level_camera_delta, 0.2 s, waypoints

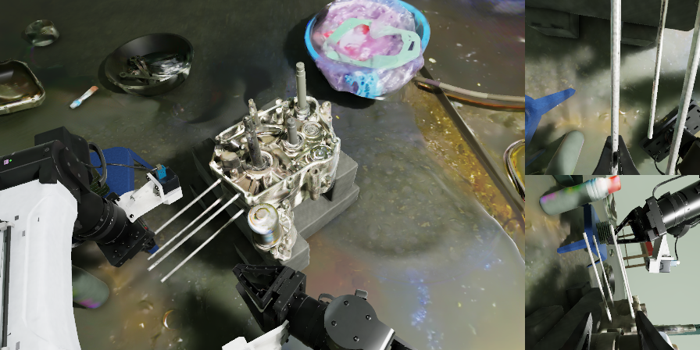R -71 517 183, -83 9 55, 4 -98 21, 44. L -233 523 251, 20 97 15, 67 -3 -74, 5. Camera 738, -6 81 59, 100 8 0

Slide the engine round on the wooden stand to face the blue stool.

R438494520522493488499 L503500498497500498495
